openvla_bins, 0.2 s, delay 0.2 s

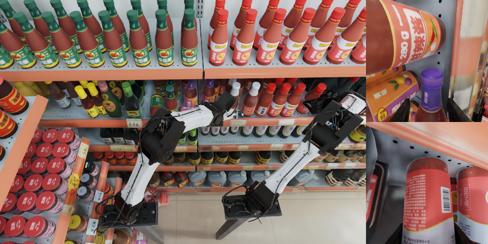R 578 -96 988, -27 -28 92, -91 40 -14, 57. L 150 -42 1009, 14 -12 98, 1 99 12, 48. Camera 881, -2 -55 -84

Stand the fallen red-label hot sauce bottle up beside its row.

128 128 128 128 128 127 43 128 128 128 128 128 128 127
